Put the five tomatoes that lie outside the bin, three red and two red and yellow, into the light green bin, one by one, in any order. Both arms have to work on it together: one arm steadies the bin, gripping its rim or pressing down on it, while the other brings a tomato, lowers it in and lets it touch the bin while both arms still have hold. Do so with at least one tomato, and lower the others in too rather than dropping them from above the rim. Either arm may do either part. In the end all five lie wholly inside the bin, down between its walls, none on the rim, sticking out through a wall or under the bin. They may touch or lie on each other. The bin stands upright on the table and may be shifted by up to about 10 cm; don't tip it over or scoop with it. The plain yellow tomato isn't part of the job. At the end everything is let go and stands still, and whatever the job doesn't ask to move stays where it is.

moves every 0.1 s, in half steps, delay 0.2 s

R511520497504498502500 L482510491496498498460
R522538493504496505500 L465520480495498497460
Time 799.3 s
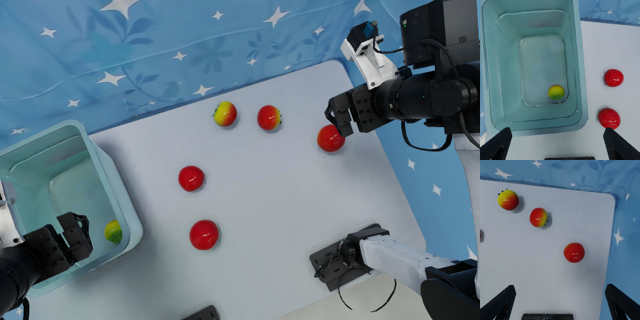C575 R553619308482591538590500543094 L428619253484589542592498539095

R540572487512490508500 L431542460490496493475
R547586488522484514500 L407562445487496486495
R550606490532476516500 L390578439484498483500
R547612500538470517500 L388584438485502481500
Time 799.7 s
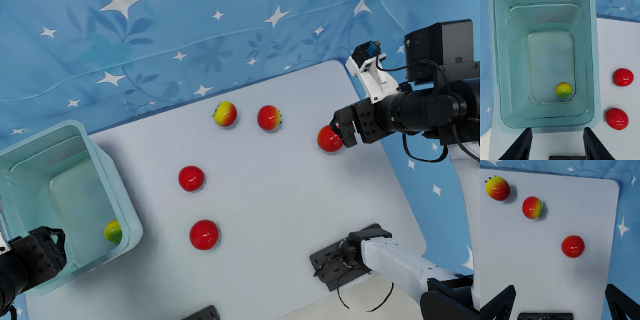C575 R559630305482592535591503541094 L420622248483591538590499544053

R539618516544468516500 L401582447490506484500
R534620526547466513500 L414574453494508486500
R513606545546468510500 L442554472500510491500
R498590560544472507500 L460538486504510493500
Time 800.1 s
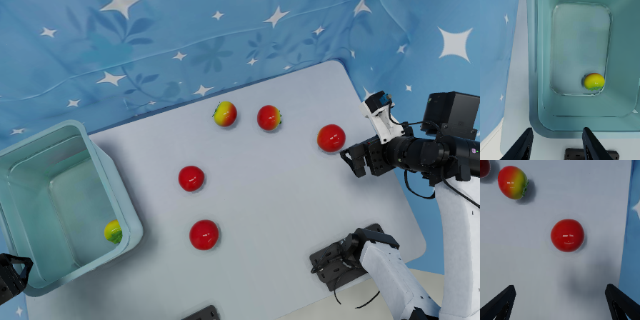C575 R570655299473587540590508544094 L401636236490596527586495550052

R484550570539476502500 L480520499505508496500
R481526567531484500500 L492510503505506496500
R482498556528488499500 L497506505505504496500
R486490540521492502500 L498502504506502496500
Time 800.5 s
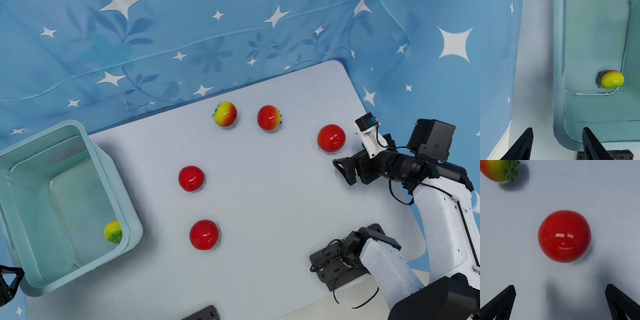C575 R571674303465581547585506553094 L395642232494597525588493548052

R491490522513496505500 L498502504506502496500
R489494512508498506500 L498502504506500496500
R487496507504498506500 L500502504505500496500
R487498504504498506500 L500502504
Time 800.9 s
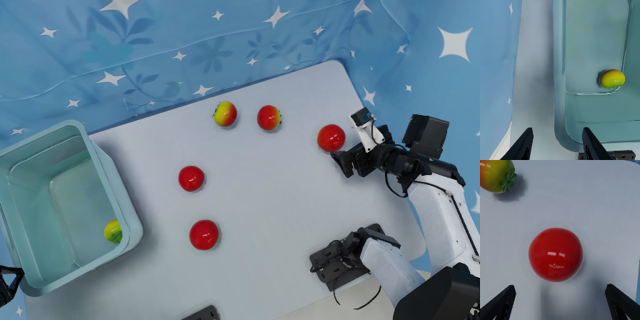C575 R571674307466578552583500555094 L394642232494597525588493547052

R487496503502496505500 L500502504
R491498500
R496498500 L500496500
L501496498
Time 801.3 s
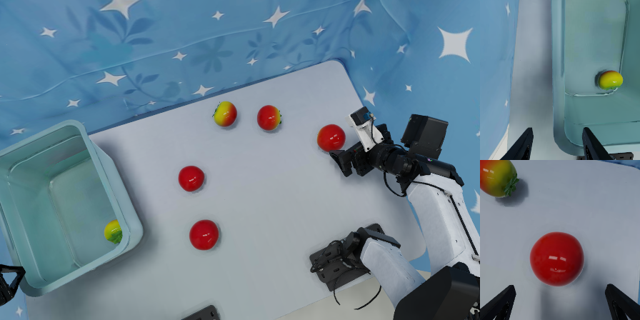C575 R570673308464577553583501556094 L394643233496596527588491547052

L501496498
hold
hold
hold
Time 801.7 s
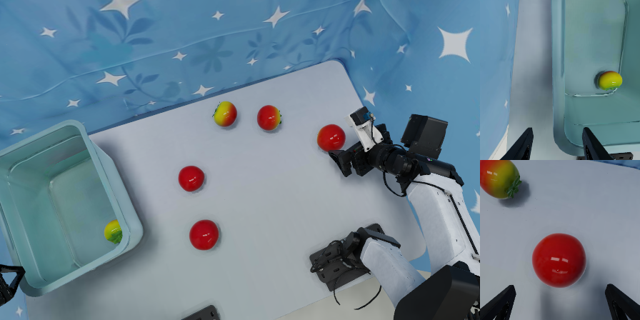C575 R569673308463577552583502556094 L394643233496596527588490547052

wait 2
R489514512 L504514505501498503500
R478530525 L509530509502498505500
R474548538 L507550513
R480558544501508498500 L501554516501498503500
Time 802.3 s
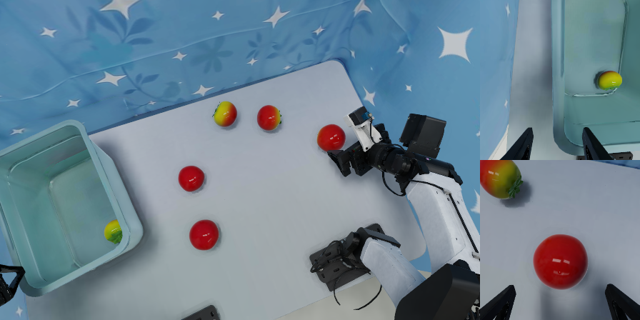C575 R566675309460577551581503559094 L395645233496596527588490547052

R491548543505510496500 L492534516502496505500
R498532544509510496500 L490518515502496505500
R507514535512510495500 L495510511
R509506527509510496500 L498510508
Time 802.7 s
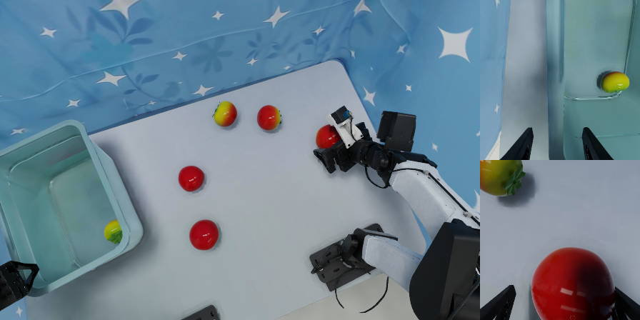C575 R562683312459578548580506560094 L395651233496596527587490547052

R510502516506508496485 L504510506500498500484
R511502510504508497485 L504510505498498499484
R511504505502506496492 L504508505498500499492
R510506503500506496500 L502504501
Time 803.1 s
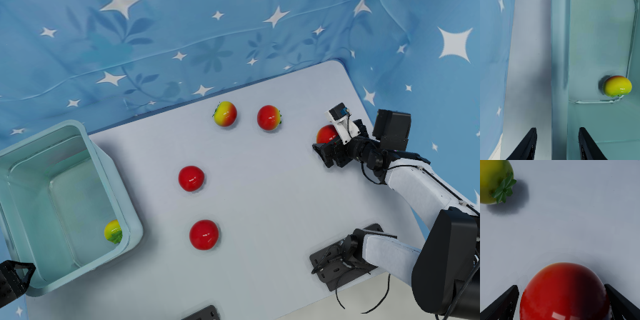C575 R561684316460576551581503558084 L394651234495596528587491548040

R511506501500506496500
R509506500499504497500
R504504500499504497460 L499500497499500502464
R504502502501502498460 L499500497499500502464
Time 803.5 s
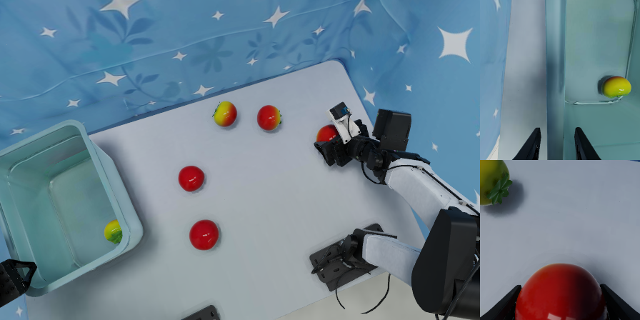C575 R562684316462576552582502557080 L395652235495596528587490548036

R502502501500502500460 L501498498499500502487
R501502498500500500460 L503498499500498500493
R501502498500500500460 L503498499500498500493
R501502498498500499460 L501498498500498500493
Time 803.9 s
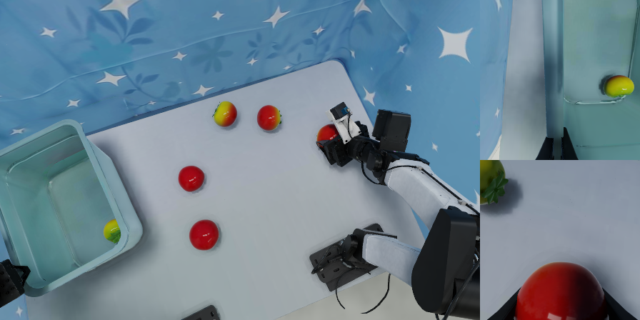C575 R562685317463576553583501556068 L395652235495596527587491548008

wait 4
R500470500503500499490
R498440504505500498490
R479408498504496500490
R460384500508492502490
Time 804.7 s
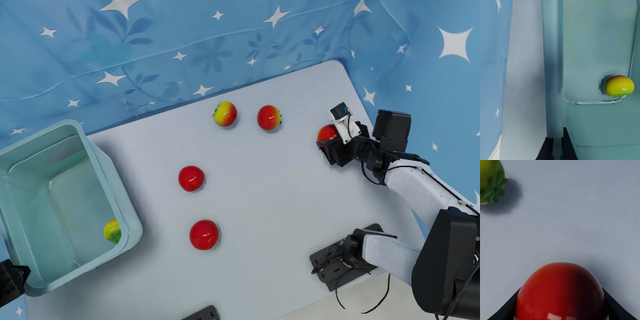C575 R563684316463577552583501556068 L395652235494596527587492548008

R417380482504484505490
R385390461499480506490
R361404446494476508490
R356412444493478510490
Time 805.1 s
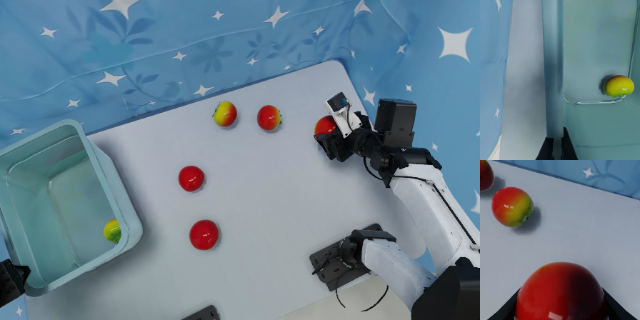C575 R554668315460574553578498562068 L395652235494596527587492548008

R356424448491480509490
R354432452492482507490
R354432456495484506490
R352432460496484507490
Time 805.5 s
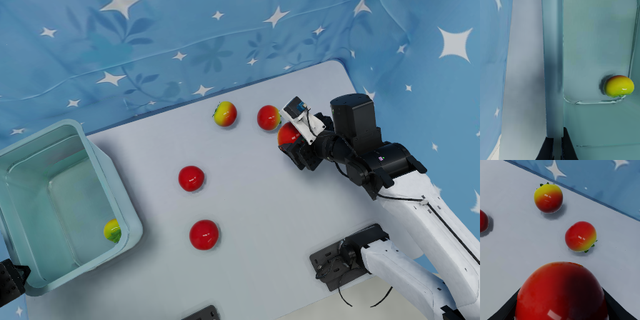C575 R528656305448575541564502577068 L395652235494596527587491548008

R352428460500486509490
R349424461503486511490
R347422461505486512490
R345422461504486513490
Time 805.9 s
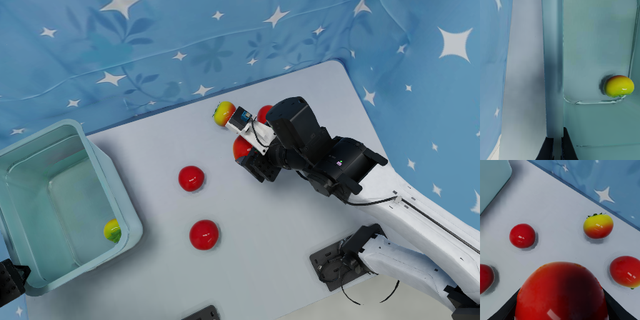C575 R499648295442576529549505587068 L395652235494596527587491548008

R343424460504486513490
R342426457504484513490
R341428454507484513490
R342432452507482513490
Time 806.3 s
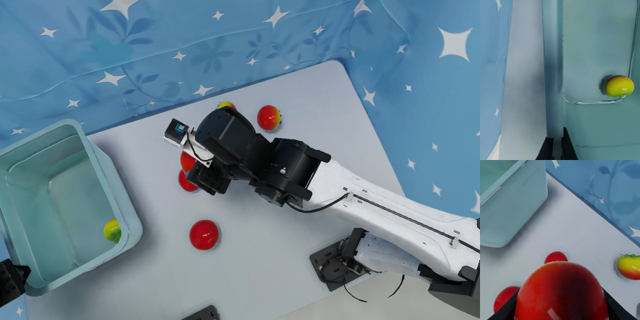C575 R473639286436574522538505593068 L395652235494596527587491548008

R341438450507482513490
R342446448507482513490
R341464445507482513490
R342480444508480511490
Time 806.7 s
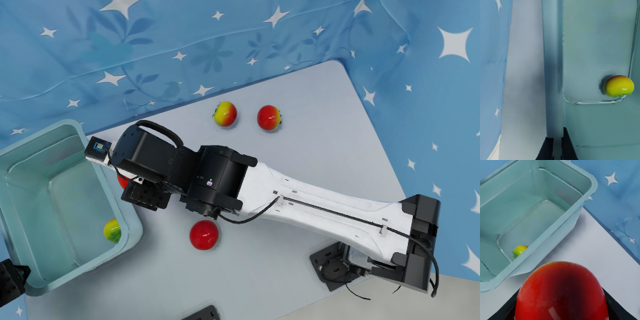C575 R445632277430570516525503597068 L395652235494596527587492548008

R350516443507482508490
R357542446507482508490
R377580450505486503490
R387600453504488502490
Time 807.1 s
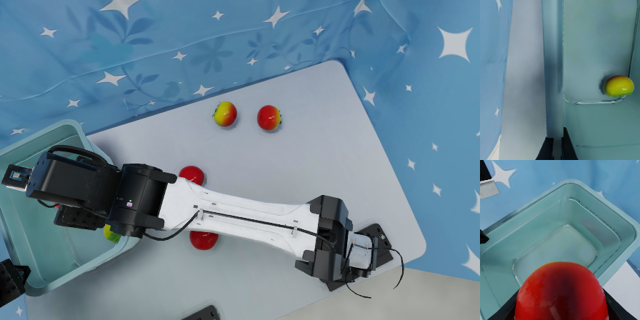C575 R419635268426567510515502599068 L395652235494596527587492548008

R412614457503496499490
R430620457503500499490
R454618472502502496490
R462608487501504498490
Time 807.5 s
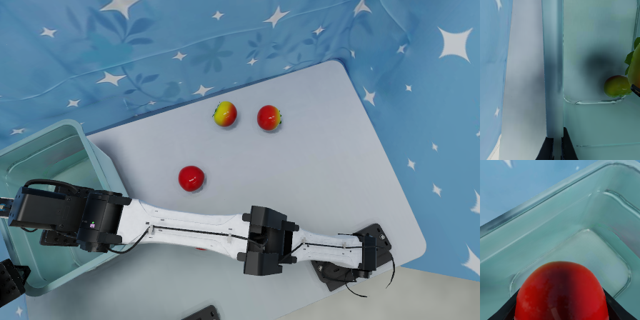C575 R406656261430571507510501599068 L395652235494596527587492548008

R468580501501504503490
R470558509502504505490
R471528508502504510490
R472512506501502512490
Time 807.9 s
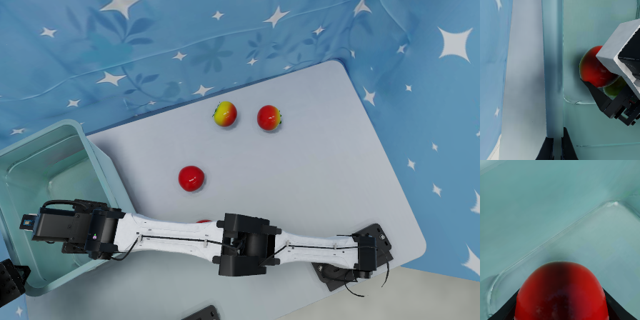C575 R404681258438578507511500599068 L395652235494596527587492548008

R473504504500502513490
R476508503501502512490
R480508503499502511490
R485510503501502507490
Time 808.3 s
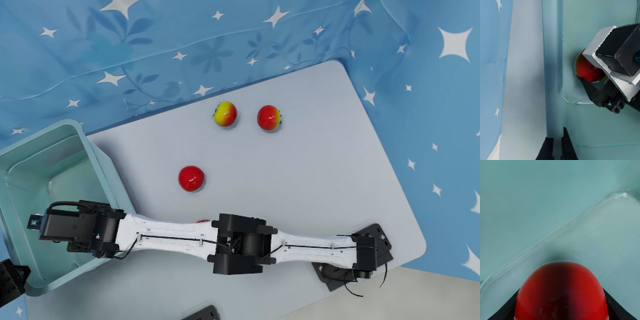C575 R402684258437577508511499599068 L395652235494596527587492548008

R487508503499502506490
R490508502
R490508502
R490508502
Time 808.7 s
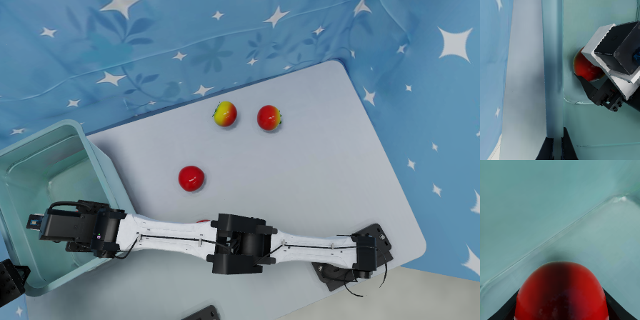C575 R401684258436576508511500599068 L395652235494596527587492548008

R492508503
R495508502
R499508502
R502508501
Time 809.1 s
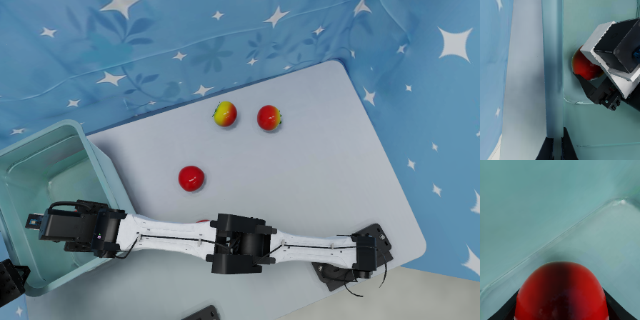C575 R400684258434575508512500599068 L395652235494596527587492548008

R504508502
R504508502
R504508502
R504506500
R504506502
R504508502
R504506500
R503506499
R503506499
R504506502
R504506500
R503506499
R503506499
R503506499
R504506500
R500498500
R497490501500500500490
R498490499501500498514
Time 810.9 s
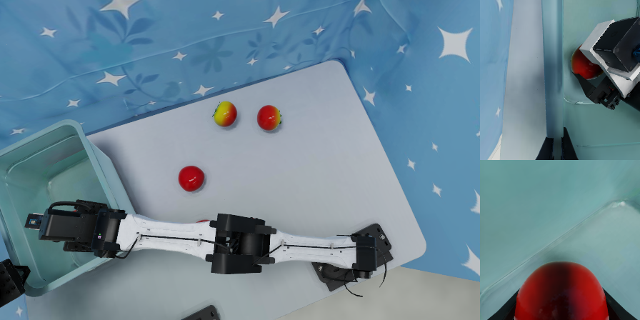C575 R400684258433574508512500599068 L395652235494596527587492548008

R502490501500500500512
R501456503502500505511
R494406504502500514500
R490370506502500521500
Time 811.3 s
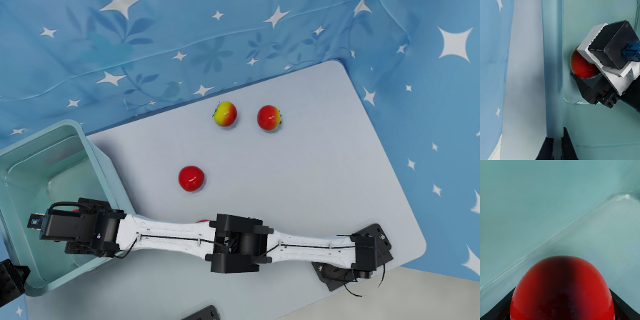C575 R401687258436577508512500599079 L395652235494596527587492548008

R489340508504500527500
R492286512504500536500
R494238517507498544500
R509206530510496546500
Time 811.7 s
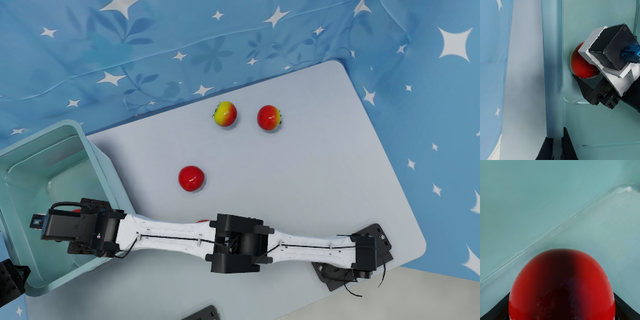C575 R402685258438578508512500599079 L395652235494596527587492548008

R527196539514492543500
R569232545514496530515 L501500503501502498540
R601270543511502517515 L501500503501502498540
R636318538503512508509 L496502498499500502530
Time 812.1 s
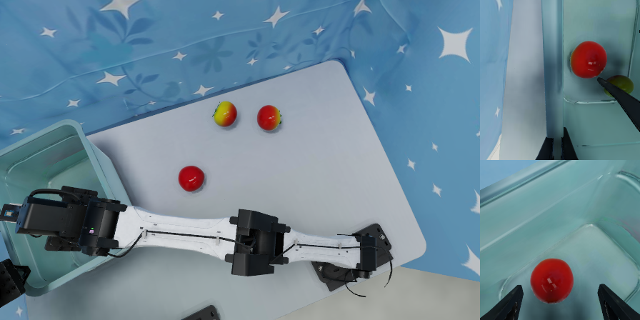C575 R406654264429569511513497599086 L395652235496596528587490548020

R653342536498520508500 L495512488492500503505
R665372538494528508500 L489490481491500504500
R667382543492534512500 L487468477491500504500
R666396545491538513500 L487436473491500504500
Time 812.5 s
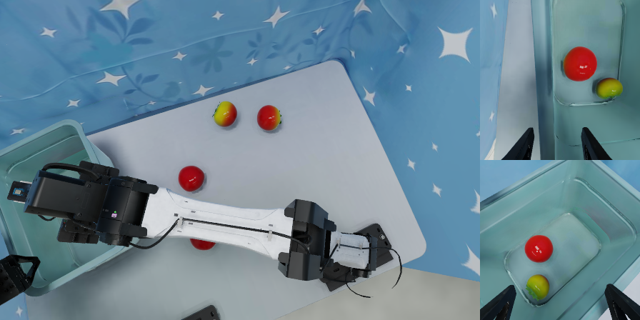C575 R429641269436576515520497598094 L396650237496595531587488547050

R667406543491540513500 L489420469491502504500
R667418539493542514500 L519426485489512503500
R668426537493544514500 L546442503486522502500
R670434536494544512500 L584474541484536501500
